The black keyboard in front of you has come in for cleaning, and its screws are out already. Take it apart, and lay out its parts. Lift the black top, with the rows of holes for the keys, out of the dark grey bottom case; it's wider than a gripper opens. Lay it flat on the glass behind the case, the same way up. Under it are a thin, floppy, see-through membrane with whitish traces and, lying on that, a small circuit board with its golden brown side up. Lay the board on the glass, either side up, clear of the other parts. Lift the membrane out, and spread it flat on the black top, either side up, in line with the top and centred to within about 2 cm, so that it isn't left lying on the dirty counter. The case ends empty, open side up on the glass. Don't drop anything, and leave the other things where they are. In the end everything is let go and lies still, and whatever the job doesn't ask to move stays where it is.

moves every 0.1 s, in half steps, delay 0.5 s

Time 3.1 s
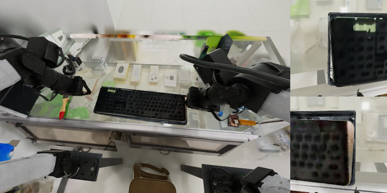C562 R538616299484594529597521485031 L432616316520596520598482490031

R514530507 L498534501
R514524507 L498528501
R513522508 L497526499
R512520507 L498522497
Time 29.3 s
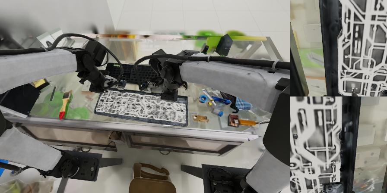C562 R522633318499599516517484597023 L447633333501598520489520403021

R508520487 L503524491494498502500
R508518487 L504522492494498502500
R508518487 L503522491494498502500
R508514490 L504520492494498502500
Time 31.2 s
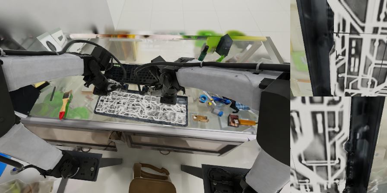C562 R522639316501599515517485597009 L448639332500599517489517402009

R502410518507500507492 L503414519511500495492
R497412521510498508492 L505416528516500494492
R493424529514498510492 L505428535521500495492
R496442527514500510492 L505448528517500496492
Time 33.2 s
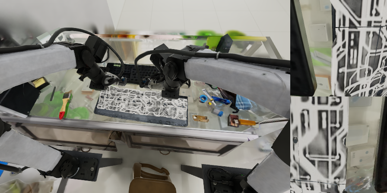C562 R522627319498598520517481597009 L449628334501598522489522403009

R503502527 L505500528
R508500558 L508498558502500499492
R506504563 L507506560
R507522568502498496492 L502520557501500502492
R501528569504496492492 L498524562504500502492
R501526559506498491492 L496522555507502503492
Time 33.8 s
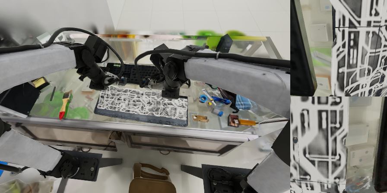C562 R522627319498598520517481597009 L449627334501598522489522403009

R504524567509498492492 L494522562508502502492
R505524576512498489492 L493522568511502502492
R504524570510500491492 L494522562511502502492
R506528573510500491492 L493526561509502503492
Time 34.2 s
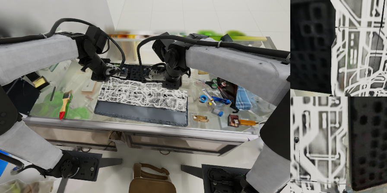C562 R522624330497597523518477596009 L451625345503597526490526404009

R504528577512500489492 L495524564509502503492
R505526572512500492492 L495526561509502503492
R506530563509500492492 L493530551507500503492
R506530556507500493492 L496530544505500504492
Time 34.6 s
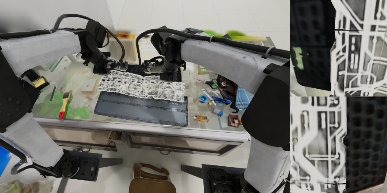C562 R522624342499595531517470594009 L450625358504594534491535407009

R506532552507500493492 L496530541504500502492
R506534542504500492492 L496530534502502503492
R505532533503500493492 L495530525
R505536525 L497536517
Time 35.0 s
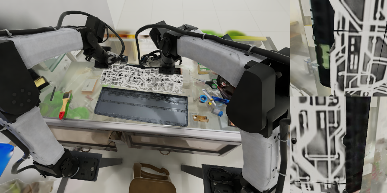C562 R521624351501593537517463592009 L450625367505591540491541409009

R506542520 L499540513499500503492
R507546517 L501544512
R507548517 L500546507
R504546517 L499550506495500503492
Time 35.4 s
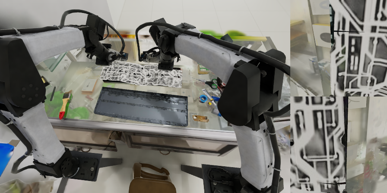C562 R521625358503591541516459590009 L449625373505590544491544411009

R504542517 L499548506
R503538515 L498540504
R503532512 L498534501
R502530511 L498530501
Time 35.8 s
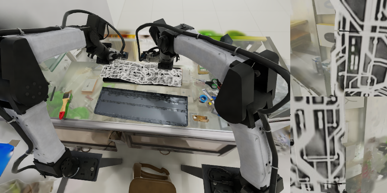C562 R522626361503591542515458589009 L449626376506589546491546412009

R501530509 L500530500
R501530509 L500530500
R501530509 L499526498
R501526504 L501518497
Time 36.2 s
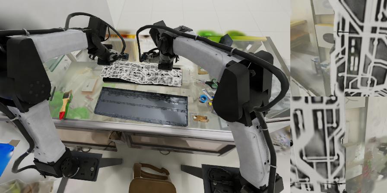C562 R522629362504591542515458590009 L449629376505589545491546412009

R499516503 L502508499
R498504501 L501504497
L501504497
L501504497
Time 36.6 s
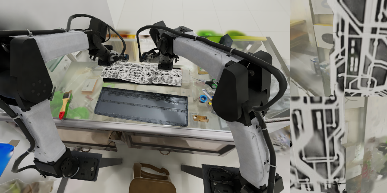C562 R522630362504591542515458589009 L449631377505589545491545411009

L501504497
L499504498
L499504498
L501504497
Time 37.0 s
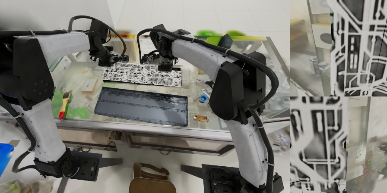C562 R523632363505591541515458590009 L449632377504589544490545411009

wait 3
R500498500502500499514 L499502498500500500514
R500498500502500499514 L499502498500500500514
R501500497500500500511 L501502497498500501510
R501500494 L499502496
R501500494 L498502497
R501500494 L498502497
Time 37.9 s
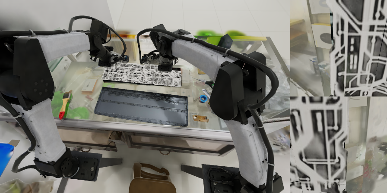C562 R523632363505591542515458590011 L449632377504589545490545411011

R501472497504500502500 L499476498504500499500
R498442501509500503500 L499450503509500499500
R495418479507500503500 L494428477504500499500
R491400455500500500500 L490404453500500500500
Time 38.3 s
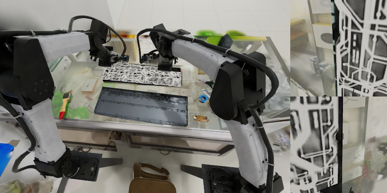C562 R522632363505591542515458589021 L449632377504589545490545411021

R493390432 L486376440
R482388427507500503500 L485364438511500498500
R482386420508500504500 L480370431512500497500
R491390415507502503500 L478380428511500498500
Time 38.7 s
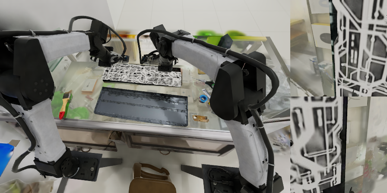C562 R523631362505591542515458590021 L448633375504591542490542410021

R496424445506504501500 L486416451509500499500
R498458472506506501500 L493444478509502499500
R501486490 L497472492506502498500
R503496493 L496482493
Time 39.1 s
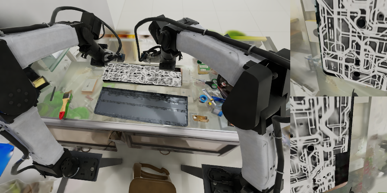C562 R523618352505592539513460591021 L446619365503591540490540409021

R501494494 L497480495
R500494493 L498478497
R498494494 L498478497
R499492496 L498480497
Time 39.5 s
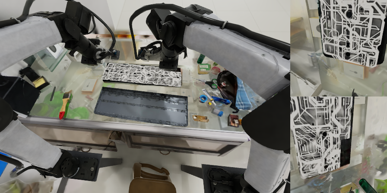C562 R521606344504591542514458590021 L445608358504590543490543410021

R499492498 L499488498
R500492500
R500492500
R500492500
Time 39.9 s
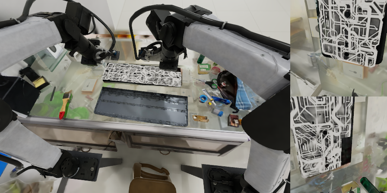C562 R522607344505591542515458590021 L444608358504590543490543410021

R500494500
hold
hold
hold
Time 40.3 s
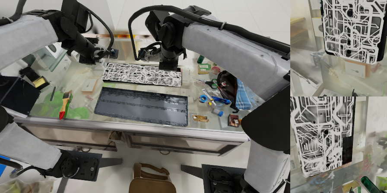C562 R522607343506591542515458589021 L444606357505589544490545411021

hold
hold
hold
hold
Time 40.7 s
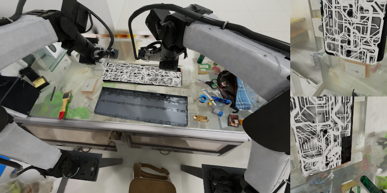C562 R522606343505591542516458589021 L444606357505589544490545411021

hold
hold
hold
hold
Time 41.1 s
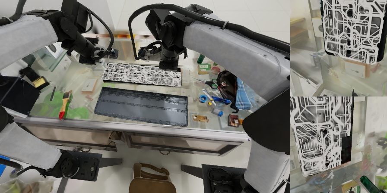C562 R522606343505591542516458589021 L444606357505590544490545411021

hold
hold
hold
hold
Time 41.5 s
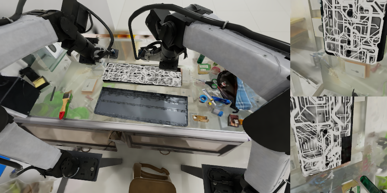C562 R522606343505591542516458589021 L444606357505590544490545411021

done
